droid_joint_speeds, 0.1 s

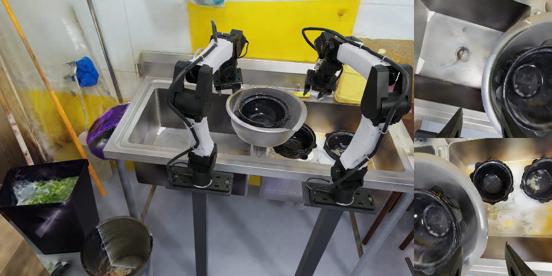R joints 17 84 79 -63 0 21, 318 -129 451, 35 12 -93, -3 -99 -14, 47. L joints -14 74 72 -68 -7 -28, 275 182 458, 38 3 -93, 24 -97 7, 42. Camera -698 103 1085, 74 12 -66, 15 -99 0

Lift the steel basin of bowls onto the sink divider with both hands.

[0.00, 0.00, 0.00, 0.00, 0.00, 0.00, 0.50, 0.00, 0.00, 0.00, 0.00, 0.00, 0.00, 0.54]
